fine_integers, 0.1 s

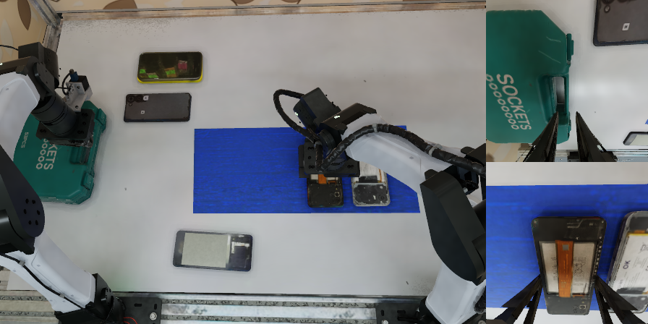R 307 -123 21, 9 0 -100, 1 -100 0, 73. L 346 393 83, 0 0 -100, -4 -100 0, 27. Camera -1 -5 847, 36 7 -93, 2 -100 -6
30682,-12339,2064,-31361,-196,-1485,7330,34564,39343,8281,-31375,677,37,2698

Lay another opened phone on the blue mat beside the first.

30676,-12284,1757,-31370,-203,-1369,8874,34542,39336,8270,-31365,658,32,2563
